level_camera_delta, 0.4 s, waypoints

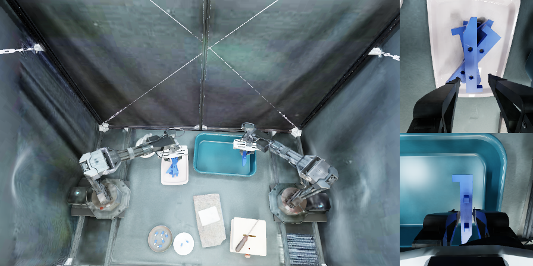R 267 1150 452, 0 100 -1, 100 0 -8, 19. L -113 1159 415, 0 100 -1, 99 0 14, 35. Camera 1258, 2 89 45, 100 -2 0

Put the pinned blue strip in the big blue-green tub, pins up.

R500537500499500499481 L500500500500500500499
